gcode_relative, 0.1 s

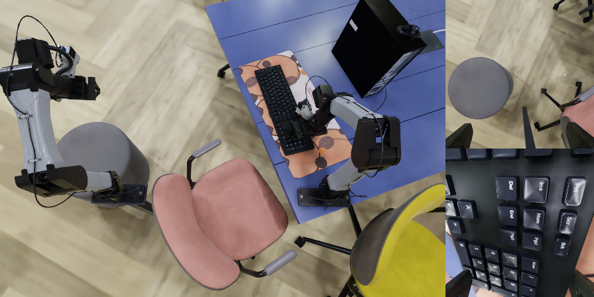R 251 -330 34, -8 25 -97, 27 -93 -26, 92. L 271 445 303, 47 0 -88, -1 -100 0, 92. Camera -182 -13 978, 36 1 -93, 2 -100 0

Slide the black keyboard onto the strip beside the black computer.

T1 G91 G1 X-1.7 Y9.3 Z0.6 A0.0 B-0.2 C-1.6 S92.2
